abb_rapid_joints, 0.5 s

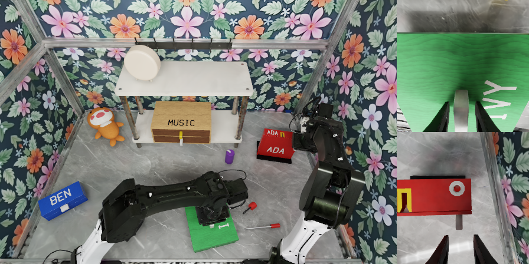R joints -21 104 89 -50 -5 -9, 415 -454 154, 41 -9 -91, -19 -98 1, 31. L joints -69 126 105 -69 0 -83, 154 -95 65, 0 0 -100, 23 -97 0, 33. Camera -130 -44 883, 64 -1 -76, 0 -100 1
T_ROB_R: MoveAbsJ [-21.2,103.9,89.4,-50.1,-4.6,-9.2], vmax, fine, tool0;
T_ROB_R: g_MoveTo 30.7;
T_ROB_L: MoveAbsJ [-68.7,125.9,105.5,-69.2,0.1,-82.6], vmax, fine, tool0;
T_ROB_L: g_MoveTo 33.3;

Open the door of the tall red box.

T_ROB_R: MoveAbsJ [-21.2,103.7,89.3,-50.1,-4.6,-9.2], vmax, fine, tool0;
T_ROB_R: g_MoveTo 31.9;
T_ROB_L: MoveAbsJ [-65.0,122.6,110.8,-72.3,-11.5,-73.3], vmax, fine, tool0;
T_ROB_L: g_MoveTo 33.6;
